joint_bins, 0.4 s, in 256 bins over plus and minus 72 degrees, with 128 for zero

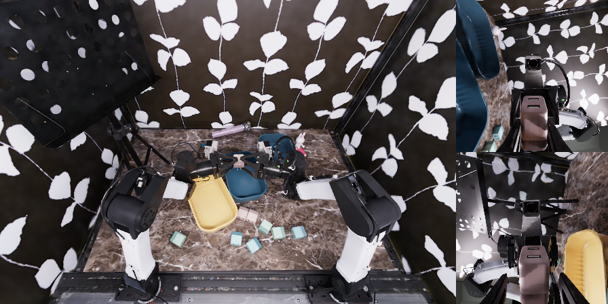R joints 22 111 51 63 -54 84, 375 -3 199, 23 97 3, 14 -1 -99, 55. L joints -18 110 48 67 56 -84, 380 30 197, 27 -96 4, -16 -1 99, 28. Camera -59 59 789, 64 -1 -77, 0 -100 1

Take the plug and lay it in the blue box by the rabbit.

128 128 128 129 128 129 147 128 128 128 128 128 128 0
